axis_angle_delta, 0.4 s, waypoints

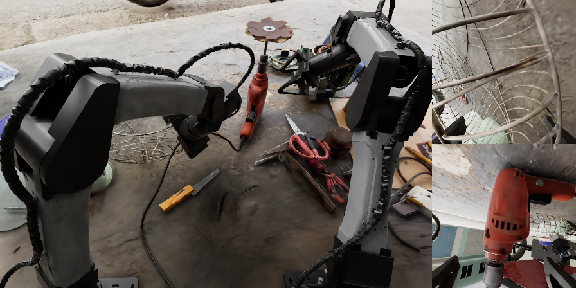R 515 -225 158, 27 74 -61, -96 25 -11, 93. L 366 85 80, 46 46 -76, -55 -52 -65, 86. Camera -68 -2 551, 65 -3 -76, -4 -100 1

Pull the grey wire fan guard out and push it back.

right position: -0.5 0.0 -0.8; rotation: 0.46 0.89 0.00 2.9
left position: 0.0 0.0 0.0; gripper: 6.8
